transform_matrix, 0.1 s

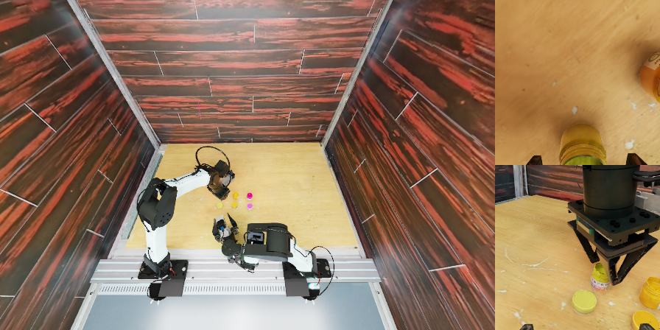R 198 65 87, 93 37 -6, 38 -92 12, 62. L 350 84 38, 13 -12 -98, -65 -76 0, 52. Camera -112 -56 884, 62 0 -79, 0 -100 0
right matrix: 0.014 0.375 0.927 0.198 0.135 -0.919 0.370 0.065 0.991 0.120 -0.063 0.087; gripper: 0.062
left matrix: 0.746 -0.652 0.134 0.350 -0.642 -0.758 -0.115 0.084 0.177 0.000 -0.984 0.038; gripper: 0.052

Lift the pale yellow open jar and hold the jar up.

left matrix: 0.749 -0.652 0.116 0.348 -0.644 -0.758 -0.098 0.085 0.152 -0.001 -0.988 0.023; gripper: 0.047
